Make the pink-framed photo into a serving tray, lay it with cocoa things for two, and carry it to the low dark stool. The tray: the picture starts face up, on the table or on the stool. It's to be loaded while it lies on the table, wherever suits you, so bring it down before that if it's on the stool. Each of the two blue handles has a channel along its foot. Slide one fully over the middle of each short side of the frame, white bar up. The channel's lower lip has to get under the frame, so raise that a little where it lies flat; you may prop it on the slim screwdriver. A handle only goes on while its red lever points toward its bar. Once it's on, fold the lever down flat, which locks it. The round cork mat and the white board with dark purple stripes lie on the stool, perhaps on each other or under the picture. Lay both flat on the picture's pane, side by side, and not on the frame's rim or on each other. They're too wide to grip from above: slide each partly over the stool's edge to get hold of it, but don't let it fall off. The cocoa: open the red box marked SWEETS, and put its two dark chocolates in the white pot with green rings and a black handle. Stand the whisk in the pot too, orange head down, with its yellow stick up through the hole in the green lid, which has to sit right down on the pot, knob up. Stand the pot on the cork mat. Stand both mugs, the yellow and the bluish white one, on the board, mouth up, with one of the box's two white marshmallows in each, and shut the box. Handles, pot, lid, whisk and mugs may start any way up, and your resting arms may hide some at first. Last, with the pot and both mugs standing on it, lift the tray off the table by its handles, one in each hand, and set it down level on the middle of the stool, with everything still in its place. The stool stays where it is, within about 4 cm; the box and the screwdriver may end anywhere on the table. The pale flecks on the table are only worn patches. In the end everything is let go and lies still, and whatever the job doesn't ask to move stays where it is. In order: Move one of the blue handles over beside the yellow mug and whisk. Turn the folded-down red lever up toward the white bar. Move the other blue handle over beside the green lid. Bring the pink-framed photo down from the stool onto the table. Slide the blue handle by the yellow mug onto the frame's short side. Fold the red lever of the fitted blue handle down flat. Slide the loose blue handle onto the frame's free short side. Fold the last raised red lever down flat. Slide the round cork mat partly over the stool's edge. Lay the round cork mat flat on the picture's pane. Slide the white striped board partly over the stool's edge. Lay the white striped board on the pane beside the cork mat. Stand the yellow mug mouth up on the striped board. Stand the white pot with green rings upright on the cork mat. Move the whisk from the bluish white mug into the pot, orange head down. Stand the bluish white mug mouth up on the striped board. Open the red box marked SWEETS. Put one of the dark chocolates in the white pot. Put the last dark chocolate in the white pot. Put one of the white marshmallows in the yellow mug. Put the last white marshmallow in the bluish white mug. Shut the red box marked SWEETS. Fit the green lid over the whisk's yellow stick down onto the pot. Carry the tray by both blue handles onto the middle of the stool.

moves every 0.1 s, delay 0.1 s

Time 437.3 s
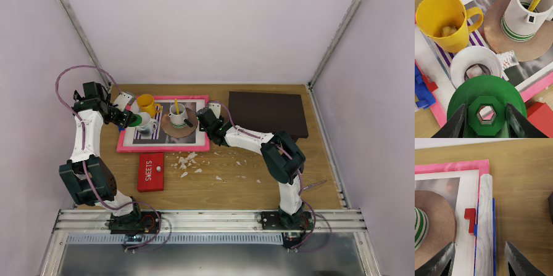C560 R503713397486552584598518505035 L428690389536582545582496443026

R502499501 L570463533511539492490
L556471522510530493490
L543476515509523493490
L526483507507514494490
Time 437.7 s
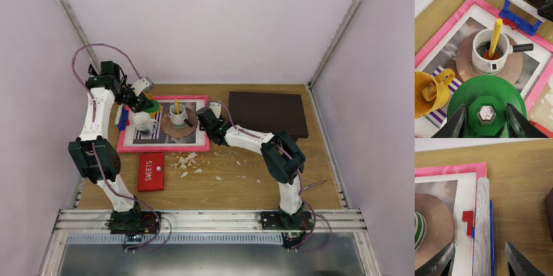C560 R503712397487551585598518504035 L447682399552578534558497419026

L516486505506509494490
L511488505506506495490
L510489506506505495490
L510488508506504495490
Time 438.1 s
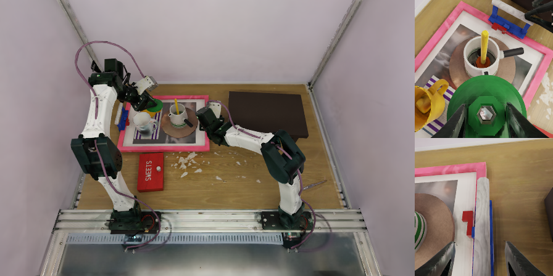C560 R503712397488551585598518504035 L450681398555578531553496415026

L510489508506504495490
L509490508506504496490
L507492506505503497490
L504495505504502498490
